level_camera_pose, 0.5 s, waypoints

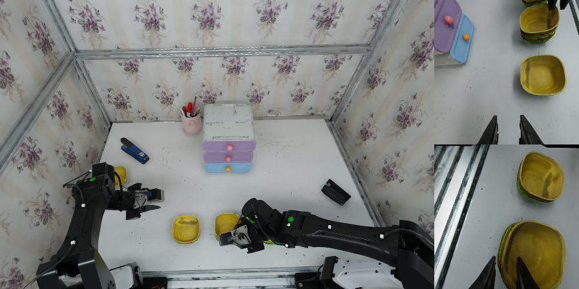R 57 791 258, -59 80 9, -21 -26 94, 26. L -197 725 349, 68 69 26, 10 26 -96, 26. Camera 877, 0 77 64, 100 0 0
R514698314441580509479474594026 L451681337568569526510526404026

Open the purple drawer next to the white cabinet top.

R515686318439575526507472596027 L451681337568569526510526404027
